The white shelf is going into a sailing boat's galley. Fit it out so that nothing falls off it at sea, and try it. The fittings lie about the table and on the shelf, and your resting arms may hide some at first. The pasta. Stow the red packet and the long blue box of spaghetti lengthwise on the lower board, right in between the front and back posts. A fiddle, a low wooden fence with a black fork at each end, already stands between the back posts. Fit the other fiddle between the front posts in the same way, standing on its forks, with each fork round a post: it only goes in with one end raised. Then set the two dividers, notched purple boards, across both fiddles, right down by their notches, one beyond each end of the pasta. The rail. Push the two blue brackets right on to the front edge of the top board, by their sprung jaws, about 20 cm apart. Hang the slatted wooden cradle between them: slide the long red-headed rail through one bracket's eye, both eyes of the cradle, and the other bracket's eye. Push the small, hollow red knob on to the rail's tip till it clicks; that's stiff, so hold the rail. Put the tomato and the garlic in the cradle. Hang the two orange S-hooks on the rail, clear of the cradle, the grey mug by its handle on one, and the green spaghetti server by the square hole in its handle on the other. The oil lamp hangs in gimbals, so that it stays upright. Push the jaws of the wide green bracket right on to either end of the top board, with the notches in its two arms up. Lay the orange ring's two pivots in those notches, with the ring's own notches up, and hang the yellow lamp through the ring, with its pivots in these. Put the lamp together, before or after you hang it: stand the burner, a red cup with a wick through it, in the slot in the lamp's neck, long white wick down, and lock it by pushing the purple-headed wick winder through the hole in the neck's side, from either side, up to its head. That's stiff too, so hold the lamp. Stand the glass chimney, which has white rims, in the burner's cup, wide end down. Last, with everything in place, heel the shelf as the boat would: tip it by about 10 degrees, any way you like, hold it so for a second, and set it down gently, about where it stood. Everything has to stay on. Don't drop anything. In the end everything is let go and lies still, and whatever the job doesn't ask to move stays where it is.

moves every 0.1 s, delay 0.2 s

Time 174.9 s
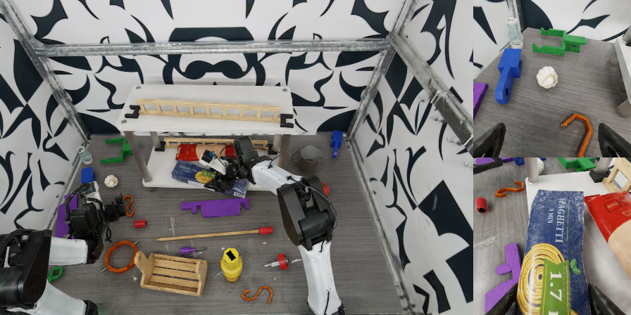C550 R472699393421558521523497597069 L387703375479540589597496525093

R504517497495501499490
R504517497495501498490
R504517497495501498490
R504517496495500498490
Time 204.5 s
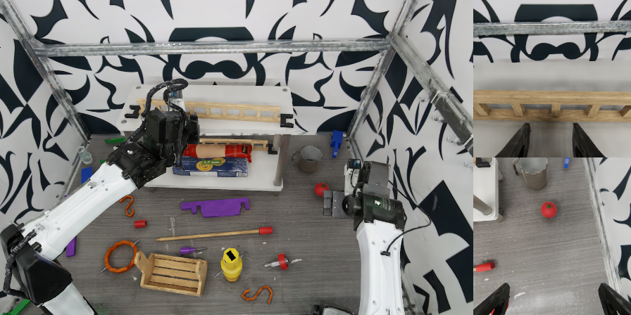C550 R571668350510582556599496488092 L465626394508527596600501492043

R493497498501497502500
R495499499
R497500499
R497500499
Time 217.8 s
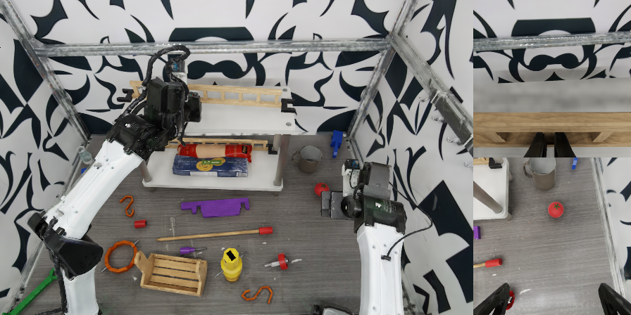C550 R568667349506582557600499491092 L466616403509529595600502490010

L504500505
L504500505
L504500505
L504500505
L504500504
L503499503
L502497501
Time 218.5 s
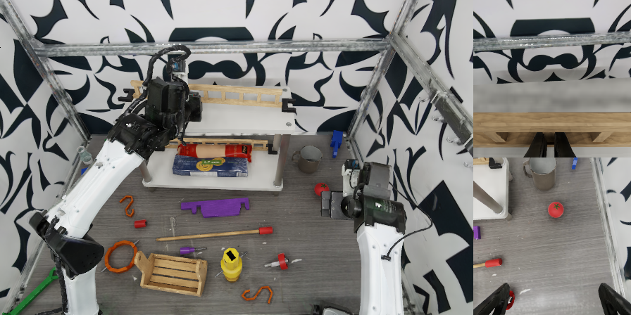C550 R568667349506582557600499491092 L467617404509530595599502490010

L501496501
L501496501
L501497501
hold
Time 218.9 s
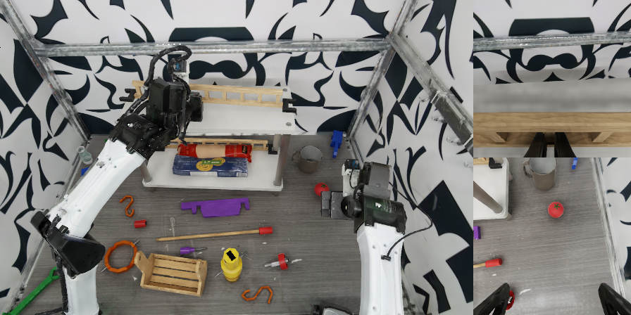C550 R568667349506582557600499491092 L467616404510529595599501490010

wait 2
L500499485
L500500470501499499492
L498500470
L496486460503498498492
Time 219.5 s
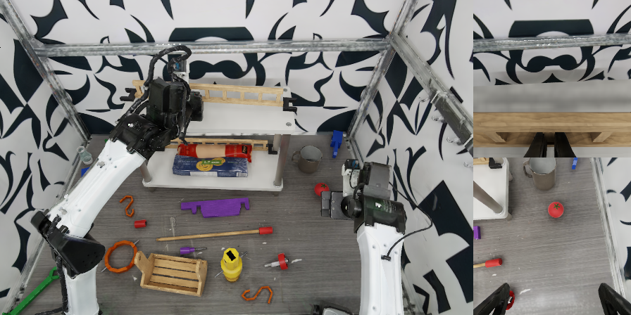C550 R568667349506582557600499491092 L467620403509531595599503490010

L493476455505497495492
L489479460504496495492
L489483458504495496492
L489488457503495497492
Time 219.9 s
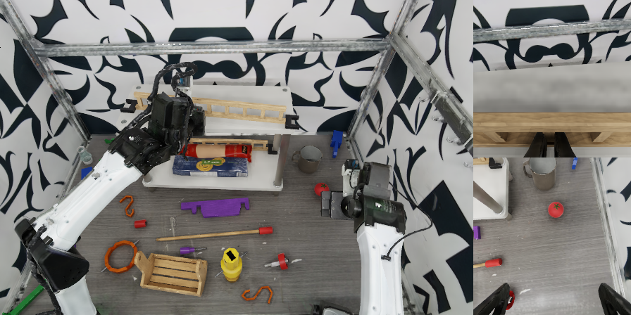C550 R568667349506582557600499491092 L469620392510531594599503488010

L490495464501495498492
L491502463501496497492
L489510463501496495492
L490526469501497494492
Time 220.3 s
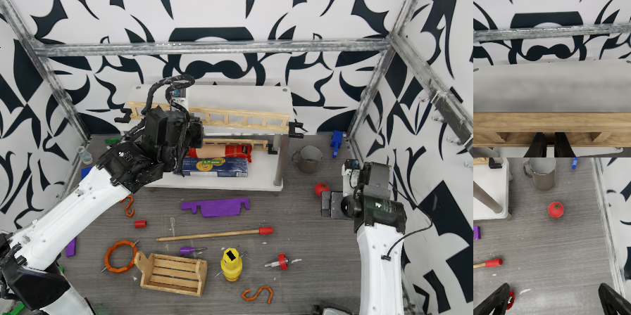C550 R568667349506582557600499491092 L469617382510528595599501489010

L493531478502498491492
L494533489503498488492
L496520493503498490492
L498518494503499488492
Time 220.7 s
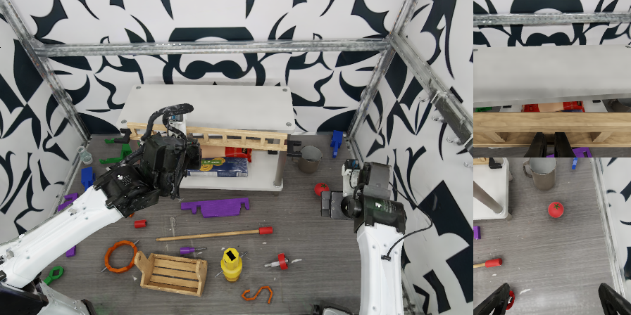C550 R568667349506582557600499491092 L468631374511530595599499489010

L498518494504500487492
L498529493502501486492
L498521494502501489492
L500520495501502488492
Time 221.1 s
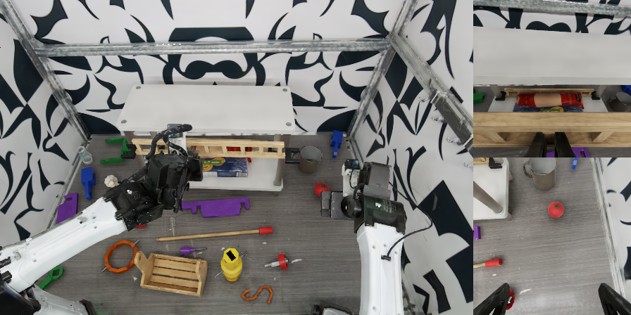C550 R568667349506582557600499491092 L468642373512529595599492490010

L499521496502502487492
L497531496501502486492
L496523497500501489492
L497522497501502488492
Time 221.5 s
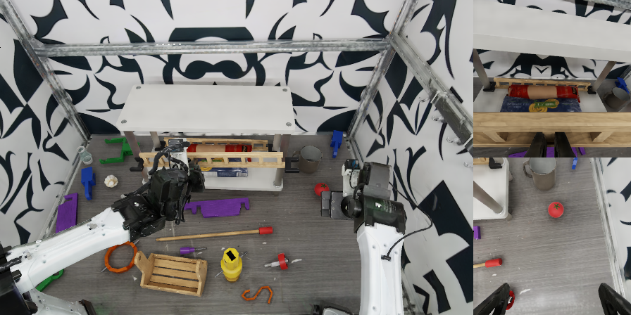C550 R568667349506582557600499491092 L468653373517529594598484487010

L499522498502502486492
L498534498501502486492
L498526498500502489492
L500527501501502488492
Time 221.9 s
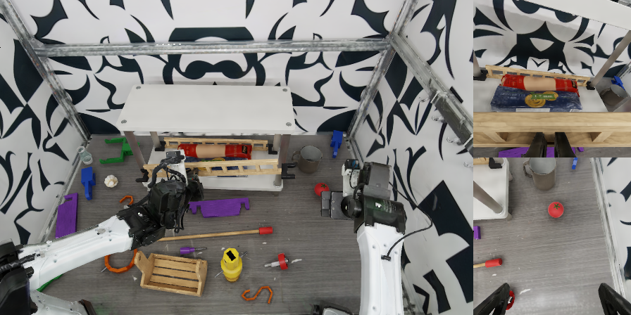C550 R568667349506582557600499491092 L467663372521529594596476486010

L500531502502503488492
L499538502502503488492
L499528511501502492492
L501508519502502493492
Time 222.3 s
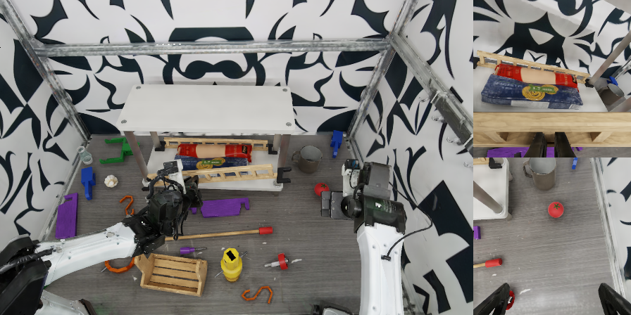C550 R568667349506582557600499491092 L466674373525527593593468485010

L502493523503501493492
L504488517503501494492
L506489513503502495492
L504494511502502497492
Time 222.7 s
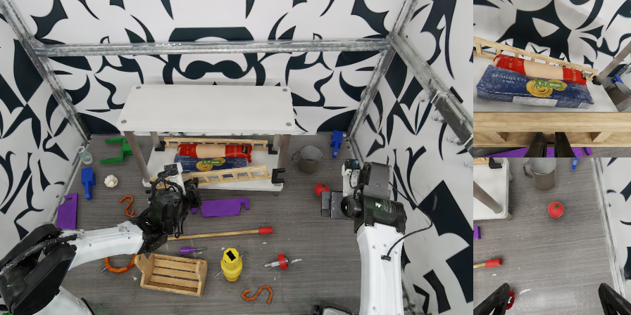C550 R568667349506582557600499491092 L465678380525526593592464485010

L502497512
L501498511
L502497509
L503496509
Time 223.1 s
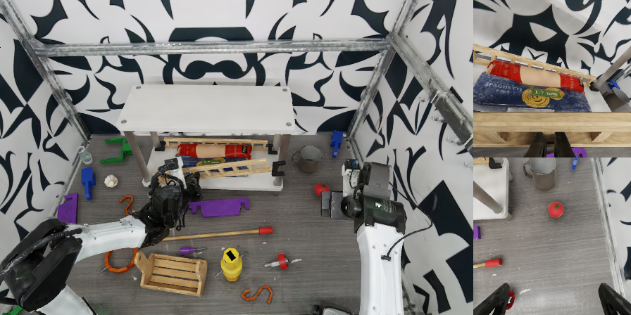C550 R568667349506582557600499491092 L466678384527525593591463484010

L502496509
L502497509
L501497505
L501498502
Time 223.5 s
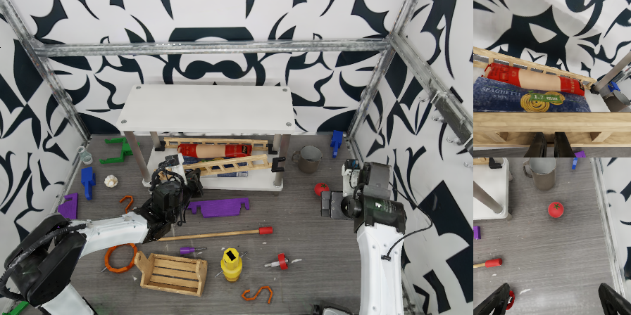C550 R568667349506582557600499491092 L466677387527524593591462484010

L501498500
L501497500
L501497500
L501497500
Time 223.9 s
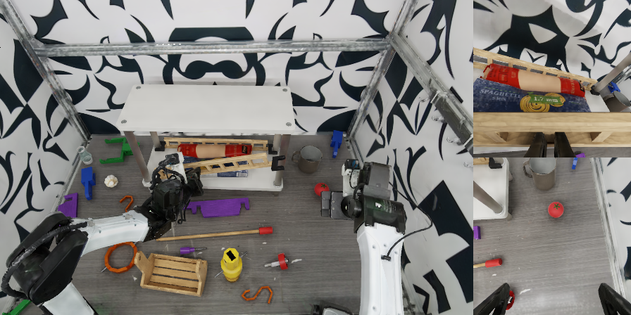C550 R568667349506582557600499491092 L466677387527524593591462483010

L501497500
L501497500
L501497500
L501497500
L501498500
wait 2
L497502498500500502492
L495505495500500504492
L488506496500500504492
L482507497500500504492
L476507498
L476503499
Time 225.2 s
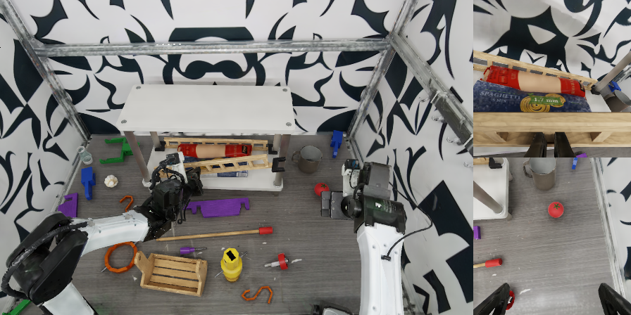C550 R568667349506582557600499491092 L465678387527525593592465483010

L483498503500495500492
L488497507499490499492
L492498509499488499492
L492500511499487500492
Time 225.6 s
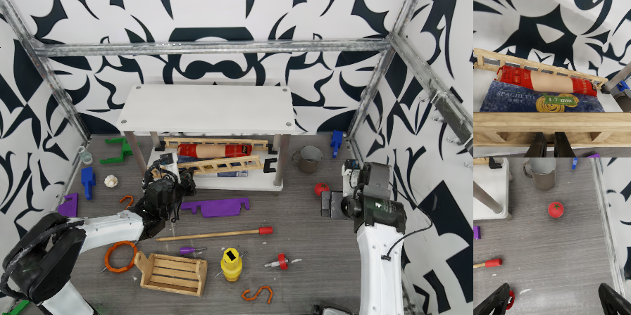C550 R568667349506582557600499491092 L460679389525525593593466484010

L492506510498487501492
L492510508497487502492
L492510508497487502492
L492509508497488502492
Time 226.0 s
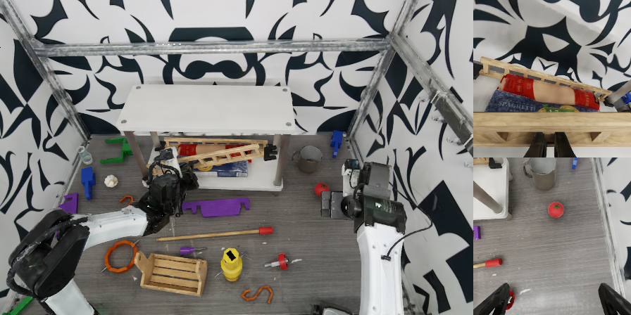C550 R568667349506582557600499491092 L460677393517523596593464492010

L492510505497490502492
L496506502498495500492
L501502501499499498492
L501502500
